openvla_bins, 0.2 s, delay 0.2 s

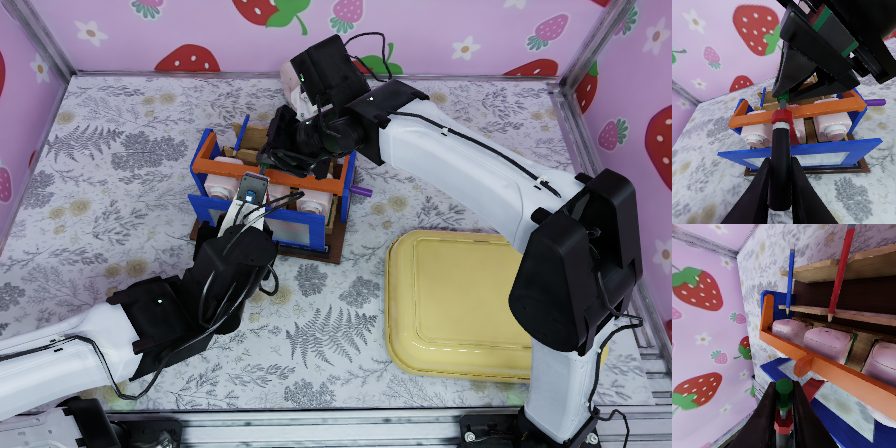R -103 -101 636, -71 12 70, 68 40 62, 15. L -128 -13 605, 2 -61 80, 94 28 18, 18. Camera 696, 3 -47 -88

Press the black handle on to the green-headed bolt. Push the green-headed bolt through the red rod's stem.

128 129 128 127 127 127 0 128 128 128 128 128 128 0
